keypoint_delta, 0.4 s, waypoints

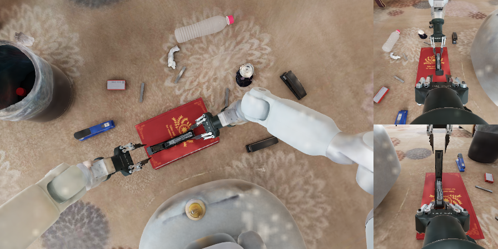R 23 1052 41, -66 70 -28, -39 0 92, 30. L -127 952 -22, 58 78 24, 39 0 -92, 44. Camera 1120, 1 100 7, 100 -1 0

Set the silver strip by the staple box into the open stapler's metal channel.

R501500499490503530513503475 L477437513496504522471504519
